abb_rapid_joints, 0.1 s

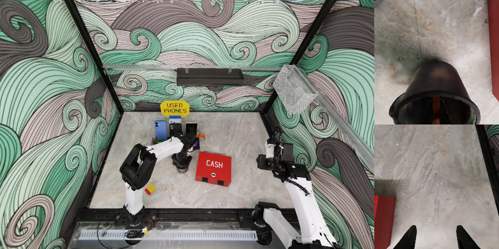R joints -7 51 47 -52 1 1, 235 -335 176, 56 -8 -82, -14 -99 0, 49. L joints -39 110 77 -58 0 -10, 269 83 53, 0 0 -100, -49 -87 0, 7. Camera -120 60 894, 64 0 -77, 0 -100 1
T_ROB_R: MoveAbsJ [-6.9,51.0,47.1,-52.2,0.5,0.7], vmax, fine, tool0;
T_ROB_R: g_MoveTo 49.3;
T_ROB_L: MoveAbsJ [-39.2,109.8,77.3,-57.6,0.1,-10.0], vmax, fine, tool0;
T_ROB_L: g_MoveTo 7.0;

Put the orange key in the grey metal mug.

T_ROB_R: g_MoveTo 49.8;
T_ROB_L: g_MoveTo 20.4;
